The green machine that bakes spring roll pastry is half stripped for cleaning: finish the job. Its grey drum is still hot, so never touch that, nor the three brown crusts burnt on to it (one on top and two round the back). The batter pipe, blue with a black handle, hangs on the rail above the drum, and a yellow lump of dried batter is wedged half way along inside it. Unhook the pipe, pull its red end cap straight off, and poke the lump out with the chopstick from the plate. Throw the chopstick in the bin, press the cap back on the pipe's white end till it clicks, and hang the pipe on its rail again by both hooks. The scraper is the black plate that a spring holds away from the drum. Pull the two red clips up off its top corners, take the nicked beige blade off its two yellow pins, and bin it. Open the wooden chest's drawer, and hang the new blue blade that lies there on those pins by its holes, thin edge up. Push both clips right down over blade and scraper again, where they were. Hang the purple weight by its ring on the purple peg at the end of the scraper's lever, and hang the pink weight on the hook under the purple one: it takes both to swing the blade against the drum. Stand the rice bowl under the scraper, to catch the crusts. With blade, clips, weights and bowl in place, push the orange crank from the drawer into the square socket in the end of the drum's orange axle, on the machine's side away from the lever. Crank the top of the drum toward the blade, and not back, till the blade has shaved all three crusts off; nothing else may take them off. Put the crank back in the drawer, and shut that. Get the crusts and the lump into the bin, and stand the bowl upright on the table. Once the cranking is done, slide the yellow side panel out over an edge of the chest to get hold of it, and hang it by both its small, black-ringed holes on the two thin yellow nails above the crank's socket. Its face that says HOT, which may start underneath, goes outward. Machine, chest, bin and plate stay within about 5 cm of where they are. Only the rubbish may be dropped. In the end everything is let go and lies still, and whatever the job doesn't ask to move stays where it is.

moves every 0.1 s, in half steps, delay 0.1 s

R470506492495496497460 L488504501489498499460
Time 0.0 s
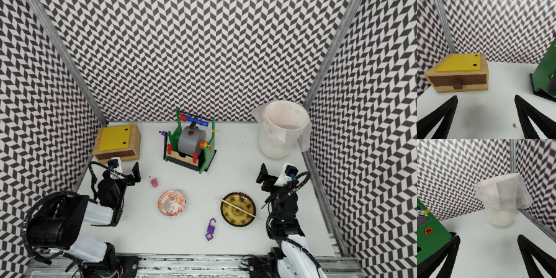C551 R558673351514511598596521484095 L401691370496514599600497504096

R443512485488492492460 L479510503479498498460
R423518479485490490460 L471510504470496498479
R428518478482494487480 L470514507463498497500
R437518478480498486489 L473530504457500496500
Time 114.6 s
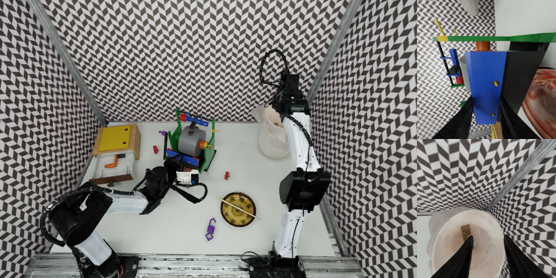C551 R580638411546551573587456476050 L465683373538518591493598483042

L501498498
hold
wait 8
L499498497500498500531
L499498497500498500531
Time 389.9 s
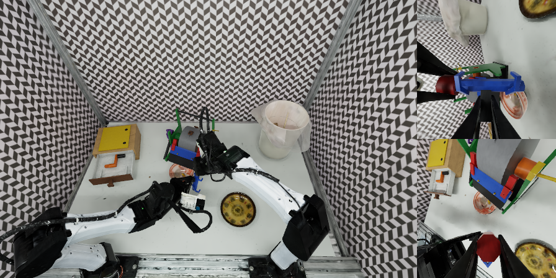C551 R483671350458583537590531532031 L477681345552536577480593470016

R497488505 L496512498
R497488505 L496512498
R497490505 L496512498
R497490505 L496512498
R497490505 L496512498
R497490505 L496512498
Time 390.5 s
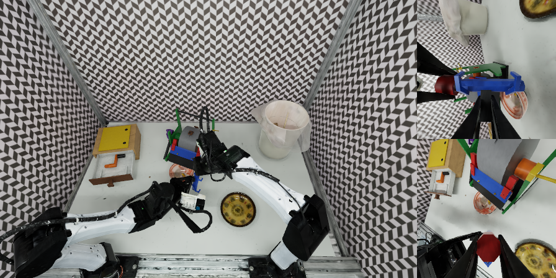C551 R482671350458583537590531532031 L477682345552536578480593470016

R498492504 L498510499
R500506496 L510480503504502493490
R504514491 L519450507511504483490
R504514491 L521446508512504481490
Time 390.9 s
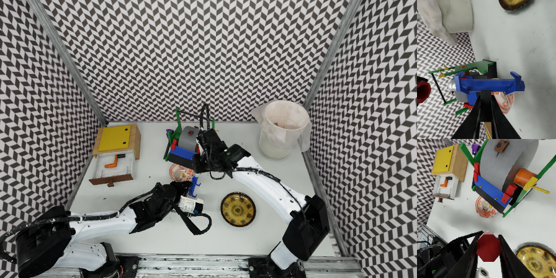C551 R482668352457581541589531532031 L473690344547545576472589464016

R504514493 L521448508511504483490
R504514493 L517454506510502485490
R504510493 L515460505506502487490
R503506495 L510472503504502491490
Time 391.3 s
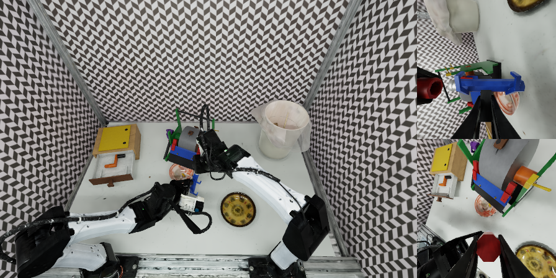C551 R482669351457581540589531532031 L475686345549541577476591467016

L506488501
hold
L501508498
L499508497
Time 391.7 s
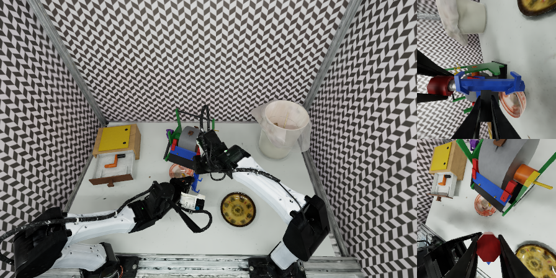C551 R482670351457581539589531532031 L476682345551537578480593469016

L499508497
L499508497
R504496502 L498508499
R504490504502500496490 L498508499
R505482507 L498508499
R505474512505502498490 L498506499
R503474513 L498506499
